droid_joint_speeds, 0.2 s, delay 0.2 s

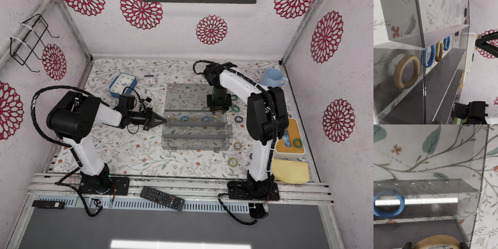R joints 24 112 90 -71 4 24, 329 -168 84, 0 -9 -100, 2 -100 9, 36. L joints -13 106 35 25 63 -47, 290 81 54, 11 -94 -32, 3 -32 95, 0. Camera -178 -43 831, 50 2 -86, 3 -100 0

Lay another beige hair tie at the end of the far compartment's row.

[0.00, 0.01, 0.01, -0.01, 0.00, 0.00, 0.72, 0.00, 0.00, 0.00, 0.00, 0.00, 0.00, 1.00]
